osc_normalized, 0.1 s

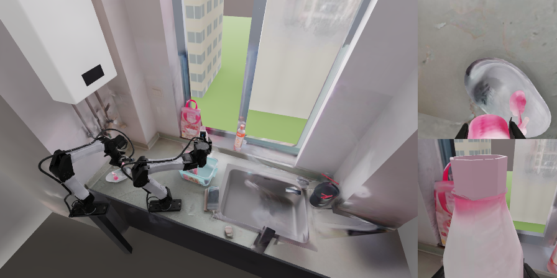R 249 -484 352, 99 -10 -6, -10 -100 -2, 58. L 252 69 136, 13 -2 -99, -97 22 -13, 31. Camera -594 -474 1165, 72 -4 -70, -5 -100 0

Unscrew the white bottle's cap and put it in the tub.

[0.000, 0.000, 0.000, 0.000, 0.000, 0.000, 0.61, -0.001, 0.019, -0.021, 0.030, -0.006, -0.095, 1.00]
